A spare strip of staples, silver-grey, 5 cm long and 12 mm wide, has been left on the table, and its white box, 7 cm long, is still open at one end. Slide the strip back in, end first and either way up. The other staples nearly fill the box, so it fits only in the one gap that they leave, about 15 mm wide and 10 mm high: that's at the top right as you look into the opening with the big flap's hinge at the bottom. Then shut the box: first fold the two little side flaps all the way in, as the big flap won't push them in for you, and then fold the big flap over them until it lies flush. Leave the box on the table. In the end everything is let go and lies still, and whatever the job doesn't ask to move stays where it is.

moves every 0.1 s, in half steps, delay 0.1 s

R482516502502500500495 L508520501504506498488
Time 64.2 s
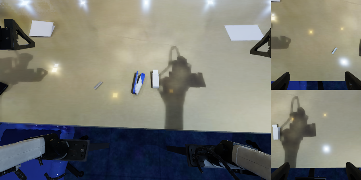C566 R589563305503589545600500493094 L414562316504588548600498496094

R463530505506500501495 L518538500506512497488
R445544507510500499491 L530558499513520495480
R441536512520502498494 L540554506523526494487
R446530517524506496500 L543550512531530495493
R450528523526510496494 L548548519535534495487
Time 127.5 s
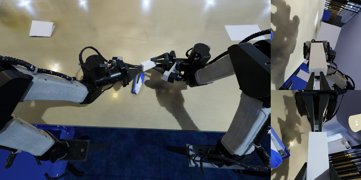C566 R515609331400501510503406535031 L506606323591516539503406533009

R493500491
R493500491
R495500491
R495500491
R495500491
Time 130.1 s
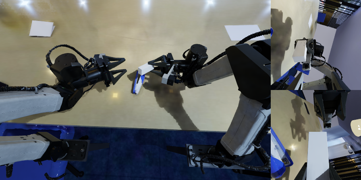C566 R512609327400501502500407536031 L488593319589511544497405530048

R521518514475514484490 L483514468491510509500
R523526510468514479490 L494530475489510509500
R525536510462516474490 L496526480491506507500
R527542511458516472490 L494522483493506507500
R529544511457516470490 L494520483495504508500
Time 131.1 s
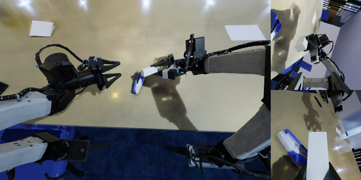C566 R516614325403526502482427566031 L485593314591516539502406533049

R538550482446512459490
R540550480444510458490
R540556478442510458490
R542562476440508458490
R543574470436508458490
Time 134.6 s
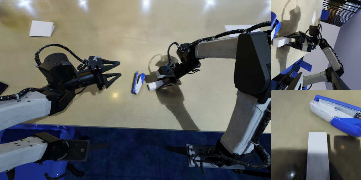C566 R528637317428565476470502595042 L485593314591516539502406533049

hold
hold
hold
R504486504502500500515
R509468507502500500515
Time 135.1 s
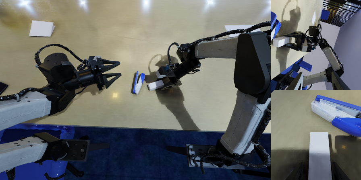C566 R528637316428565475470503595053 L485593314591516539502406533049

R515440509502498500508
R519414514
R519394512508496503500
R518382506508496503500
R510402499510496503500
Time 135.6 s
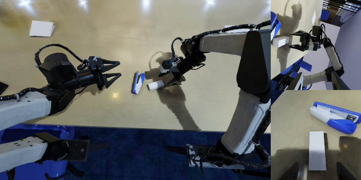C566 R531629319428564474472507596064 L485593314591516539502406533049

R504428496510496501500
R501456492508496501500
R500468496508496501500
R498470500510496501500
R498470502512496503500
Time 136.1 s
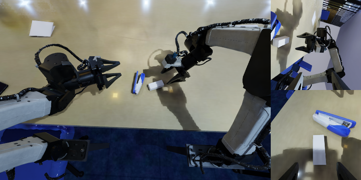C566 R533622318428564473472508596064 L485593314591516539502406533049

R498472504512496503500
R497478506510496503500
R498488504506498501500
hold
hold
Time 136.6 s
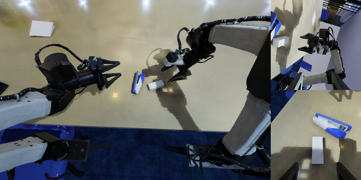C566 R533618319428565475470503595064 L485593314591516539502406533049

hold
hold
hold
hold
hold
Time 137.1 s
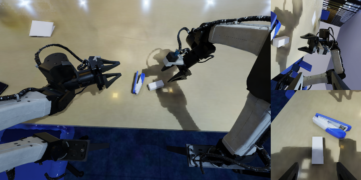C566 R533618319428565475470503595064 L485593314591516539502406533049

hold
hold
hold
hold
hold
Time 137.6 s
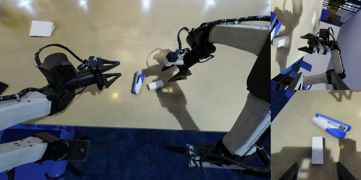C566 R533618319428565476470503595064 L485593314591516539502406533049

hold
hold
hold
hold
hold
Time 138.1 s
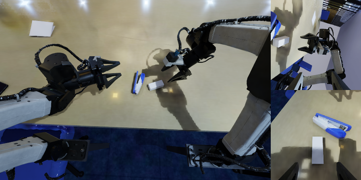C566 R533618319428565475470503595064 L485593314591516539502406533049

done
